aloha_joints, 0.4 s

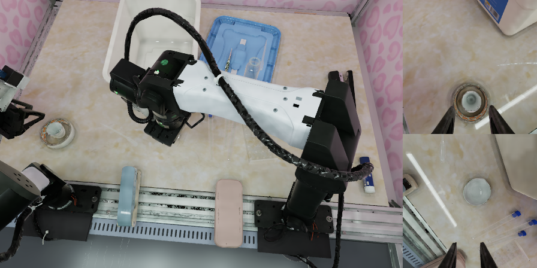R joints 67 103 91 -71 6 1, 157 19 143, 14 7 -99, 90 -42 10, 28. L joints 55 59 44 -69 40 80, 180 371 136, 56 -30 -77, -47 -88 1, 41. Camera -99 -71 704, 41 3 -91, 8 -100 0
[0.965, 1.031, 0.772, -1.212, 0.698, 1.402, 0.43, 1.172, 1.799, 1.591, -1.238, 0.109, 0.021, 0.30]

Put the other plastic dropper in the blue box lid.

[0.965, 1.031, 0.772, -1.212, 0.698, 1.402, 0.43, 1.208, 2.150, 1.854, -1.093, 0.056, 0.093, 0.30]
